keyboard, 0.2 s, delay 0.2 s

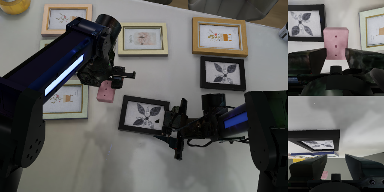R 76 793 191, -80 59 12, -16 -1 -99, 41. L -74 722 298, 9 100 -2, -99 9 15, 35. Camera 846, 4 94 35, 100 -4 0

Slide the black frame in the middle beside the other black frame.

R> f6 s1 L> x11
